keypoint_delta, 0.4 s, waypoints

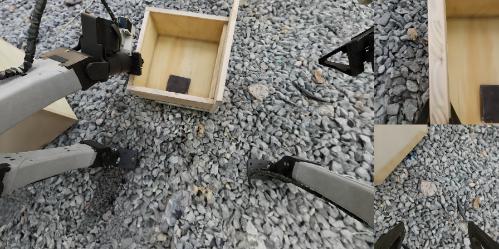R 318 277 216, -18 88 45, 85 -9 51, 80. L -196 443 326, 16 77 61, 97 -3 -23, 18. Camera 557, -5 98 20, 100 5 0

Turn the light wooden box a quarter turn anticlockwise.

R500500500496500498504500502 L499505500478504501512502493
